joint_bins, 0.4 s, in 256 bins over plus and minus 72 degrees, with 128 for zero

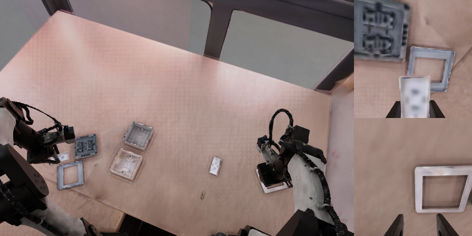R joints -23 82 51 -58 1 -38, 210 -321 62, 1 -2 -100, 26 -97 3, 38. L joints 35 110 85 -80 8 103, 255 383 83, -13 -27 -96, -90 -37 22, 32. Camera 21 -5 839, 46 -1 -89, 2 -100 2

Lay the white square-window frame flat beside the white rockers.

128 132 124 136 129 128 102 128 128 128 127 128 128 48
